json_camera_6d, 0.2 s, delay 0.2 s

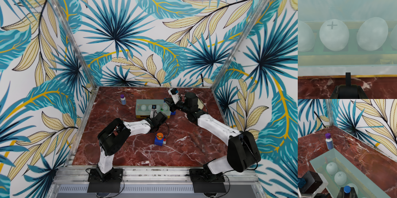R 114 7 827, -70 -31 64, 68 -55 48, 7. L 33 136 938, 0 -19 98, 100 2 0, 20. Camera 889, 1 -62 -78
{"right": {"position": [0.114, 0.007, 0.827], "rotation": [-0.199, -0.775, -0.600, 0.681, -0.550, 0.483], "gripper": 0.007}, "left": {"position": [0.033, 0.136, 0.938], "rotation": [0.020, -0.981, -0.192, 1.000, 0.019, 0.004], "gripper": 0.020}}

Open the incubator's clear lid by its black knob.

{"right": {"position": [0.160, 0.034, 0.791], "rotation": [-0.439, -0.809, -0.391, 0.660, -0.586, 0.471], "gripper": 0.003}, "left": {"position": [0.033, 0.122, 0.925], "rotation": [0.019, -0.980, -0.200, 1.000, 0.018, 0.004], "gripper": 0.017}}
